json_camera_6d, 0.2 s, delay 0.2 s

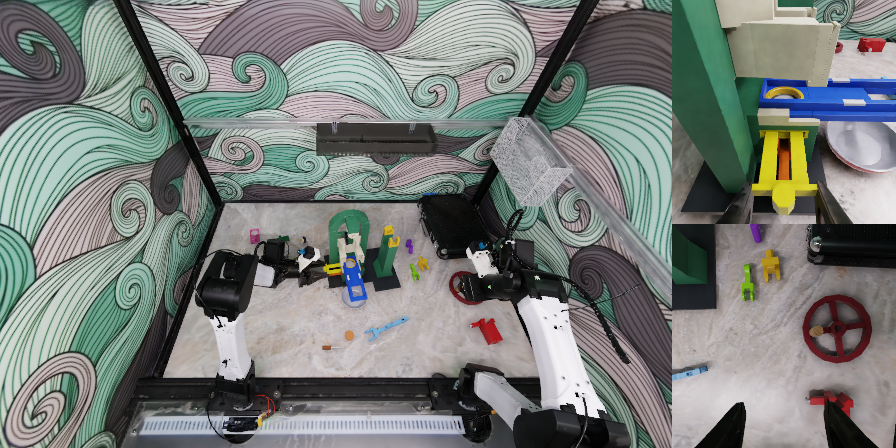R 376 172 767, -8 21 97, 99 -11 10, 55. L -41 157 946, 95 4 32, 18 75 -64, 42. Camera 887, 0 -64 -76
{"right": {"position": [0.376, 0.172, 0.767], "rotation": [-0.132, -0.970, 0.203, 0.988, -0.112, 0.105], "gripper": 0.055}, "left": {"position": [-0.041, 0.157, 0.946], "rotation": [0.270, -0.660, -0.701, 0.182, 0.750, -0.636], "gripper": 0.042}}

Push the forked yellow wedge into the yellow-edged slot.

{"right": {"position": [0.376, 0.172, 0.767], "rotation": [-0.132, -0.970, 0.203, 0.988, -0.112, 0.104], "gripper": 0.056}, "left": {"position": [-0.033, 0.156, 0.948], "rotation": [0.266, -0.660, -0.703, 0.179, 0.750, -0.636], "gripper": 0.039}}
